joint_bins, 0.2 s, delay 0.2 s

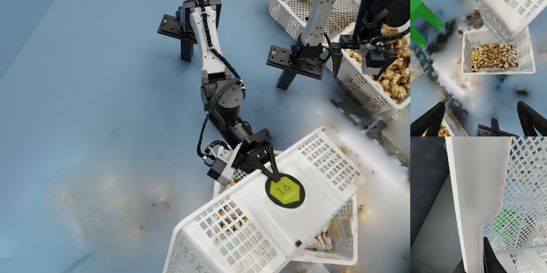R joints 26 129 129 8 -25 72, 556 145 600, 62 78 13, 36 -13 -93, 10. L joints 20 69 105 -86 0 12, 230 293 556, 61 22 -77, 19 -97 -13, 94. Camera 735 8 1297, -30 -3 -95, -28 96 6

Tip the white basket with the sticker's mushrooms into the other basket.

128 130 130 129 127 129 0 128 128 128 128 128 128 255
